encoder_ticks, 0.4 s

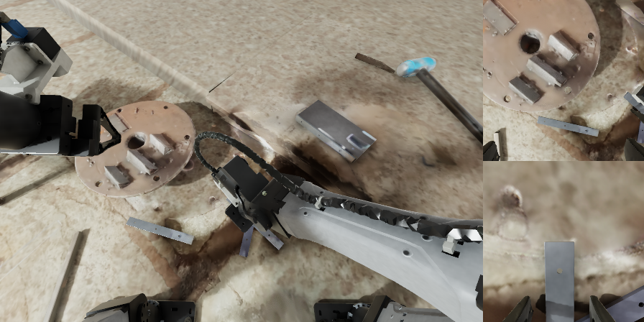R joints 47 99 54 -27 0 0, 242 31 17, 23 23 -95, 73 -68 1, 46. L joints 12 76 97 -85 6 12, 268 271 297, 45 -2 -89, -2 -100 1, 93. Camera 93 26 538, 49 1 -87, 1 -100 -1
2588,3172,2667,1745,2052,2053,46,2190,2915,3153,1083,2121,2182,93

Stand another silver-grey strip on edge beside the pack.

2588,3175,2665,1749,2051,2051,0,2190,2915,3153,1083,2121,2182,93
